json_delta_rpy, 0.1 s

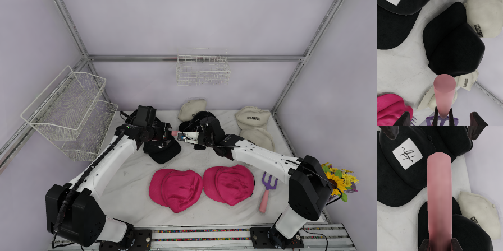R 395 41 186, 60 55 -57, 74 -12 66, 19. L 383 139 213, 51 -45 -73, 76 -14 63, 53. Camera -56 60 796, 64 -1 -76, -1 -100 1

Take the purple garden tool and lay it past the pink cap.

{"right": {"grip": 0.00}, "left": {"position": {"x": 3.2, "y": -3.8, "z": -4.5}, "rotation": {"roll": 0.1, "pitch": 0.3, "yaw": -0.1}, "grip": 0.55}}
